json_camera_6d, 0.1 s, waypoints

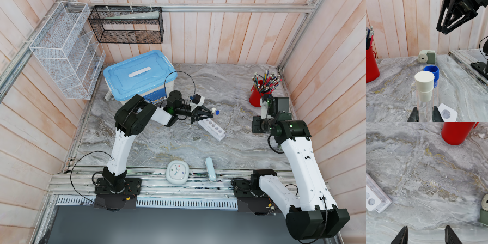R 316 5 802, 3 -8 100, 100 2 -3, 39. L 132 -35 900, 98 18 -12, -22 83 -52, 14. Camera 880, -1 -52 -86
{"right": {"position": [0.316, 0.005, 0.802], "rotation": [0.016, -0.997, -0.078, 0.999, 0.018, -0.029], "gripper": 0.039}, "left": {"position": [0.132, -0.035, 0.900], "rotation": [-0.004, -0.534, -0.845, -0.216, 0.826, -0.521], "gripper": 0.014}}

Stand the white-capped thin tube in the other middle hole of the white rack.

{"right": {"position": [0.317, 0.005, 0.802], "rotation": [0.013, -0.997, -0.073, 1.000, 0.015, -0.023], "gripper": 0.039}, "left": {"position": [0.131, -0.034, 0.905], "rotation": [0.008, -0.549, -0.836, -0.223, 0.814, -0.536], "gripper": 0.007}}
